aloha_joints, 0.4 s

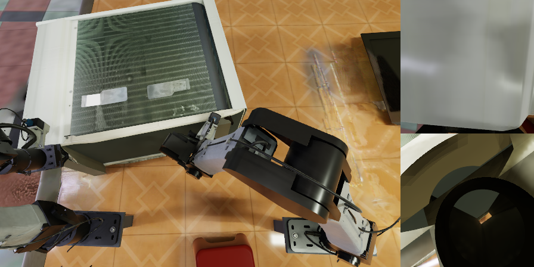R joints 63 135 66 -4 44 81, 293 2 249, 71 -13 -69, -35 -92 -19, 0. L joints 45 92 26 -8 8 31, 192 466 283, 28 8 -96, 22 -98 -2, 54. Camera 54 0 887, 36 2 -93, 3 -100 -1
[0.780, 1.609, 0.446, -0.141, 0.143, 0.541, 0.58, 1.091, 2.354, 1.161, -0.073, 0.765, 1.411, 0.00]

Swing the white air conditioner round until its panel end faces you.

[0.775, 1.613, 0.397, -0.220, 0.187, 0.536, 0.15, 1.034, 2.373, 1.146, -0.109, 0.895, 1.425, 0.00]
